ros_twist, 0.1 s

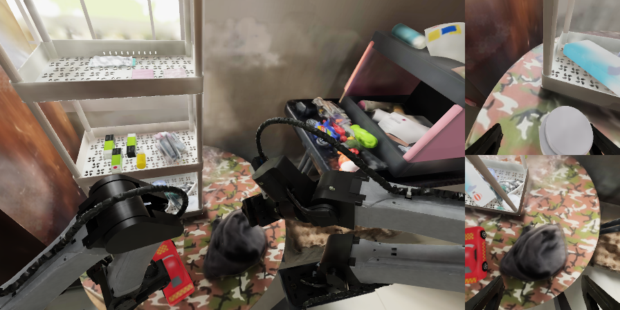R 185 -186 251, 54 14 -83, 24 -97 -1, 80. L 211 208 58, 84 36 -39, 40 -92 1, 85. Camera -89 -7 745, 66 -22 -72, -21 -97 10

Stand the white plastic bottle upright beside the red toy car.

right_twist: {linear: {x: 0.000, y: 0.000, z: 0.000}, angular: {x: 0.00, y: 0.00, z: 0.00}}
right_gripper: {position: 0.080}
left_twist: {linear: {x: -0.005, y: -0.014, z: 0.055}, angular: {x: -0.05, y: -0.03, z: 0.06}}
left_gripper: {position: 0.086}
